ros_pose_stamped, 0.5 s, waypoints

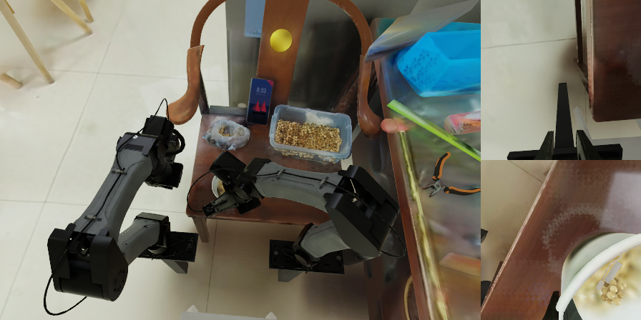R 144 -4 39, 18 13 -98, 82 53 22, 5. L 156 199 97, 13 0 -99, -9 -100 -1, 20. Camera -174 -16 847, 49 2 -87, 8 -100 2
right_pose: {position: {x: 0.1439, y: -0.0042, z: 0.0386}, orientation: {x: 0.473, y: 0.874, z: 0.098, w: 0.048}}
right_gripper: {position: 0.0049}
left_pose: {position: {x: 0.1556, y: 0.1993, z: 0.0973}, orientation: {x: -0.997, y: 0.046, z: -0.067, w: 0.002}}
left_gripper: {position: 0.0205}

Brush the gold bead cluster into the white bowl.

right_pose: {position: {x: 0.1439, y: -0.0058, z: 0.0376}, orientation: {x: 0.472, y: 0.875, z: 0.100, w: 0.046}}
right_gripper: {position: 0.0390}
left_pose: {position: {x: 0.1556, y: 0.1995, z: 0.0972}, orientation: {x: -0.997, y: 0.049, z: -0.068, w: 0.000}}
left_gripper: {position: 0.0215}
